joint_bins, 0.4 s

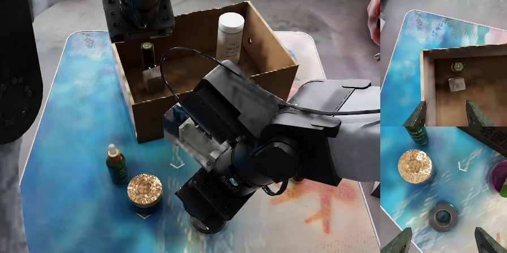R joints 50 74 45 -37 1 1, 185 -7 82, 27 30 -92, 76 -65 1, 81. L joints -21 112 98 -53 -20 -33, 454 117 148, 47 18 -86, 29 -96 -5, 51. Camera -81 21 554, 63 0 -78, 1 -100 0

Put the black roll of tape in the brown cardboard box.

127 133 116 144 126 126 226 128 128 128 128 128 128 144
